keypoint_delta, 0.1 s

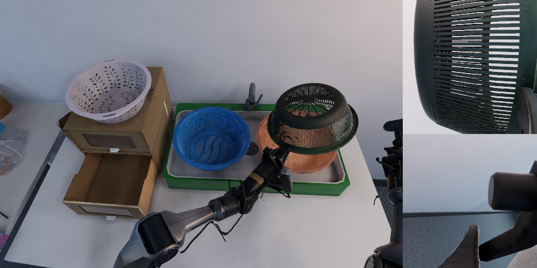R 578 569 384, 76 38 53, 60 -72 -34, 67. L 218 638 417, 70 -10 71, 27 96 -13, 7. Camera 889, -5 79 61, 100 6 0

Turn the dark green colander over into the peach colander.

R500500500503497498497503501 L497482508503492497501508501
